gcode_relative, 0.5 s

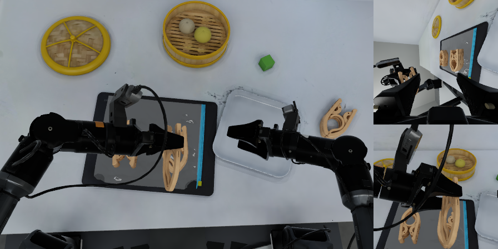R 220 -130 224, 28 86 -42, -2 -43 -90, 84. L 191 22 291, 4 -92 -40, 22 39 -89, 62. Camera 3 26 901, 34 -6 -94, -3 -100 5

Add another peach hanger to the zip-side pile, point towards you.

T1 G91 G1 X27.8 Y-45.7 Z-28.7 A-8.1 B5.0 C-5.2 S85.7
T2 G91 G1 X19.5 Y3.2 Z-28.6 A10.4 B1.2 C1.0 S56.8
